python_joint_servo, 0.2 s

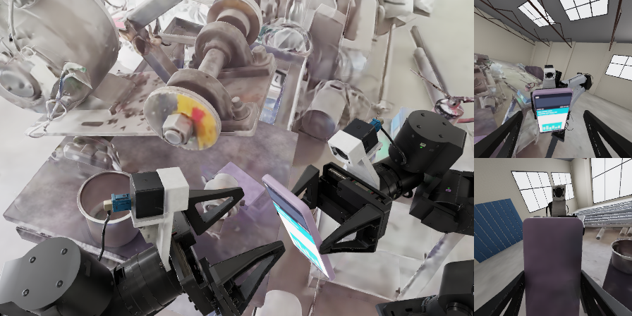R joints 50 60 34 27 -63 18, 69 6 306, -39 92 1, 87 38 -31, 76. L joints -88 15 22 9 -17 -13, 59 81 346, 33 -91 25, -92 -25 29, 93. Camera -122 153 666, 64 -16 -75, -16 -98 8
right.servo_j([0.867, 1.051, 0.593, 0.468, -1.102, 0.317])
right.gripper.move(0.076)
left.servo_j([-1.531, 0.264, 0.377, 0.150, -0.289, -0.227])
left.gripper.move(0.093)

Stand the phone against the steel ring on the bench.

right.servo_j([0.867, 1.040, 0.589, 0.524, -1.058, 0.328])
right.gripper.move(0.061)
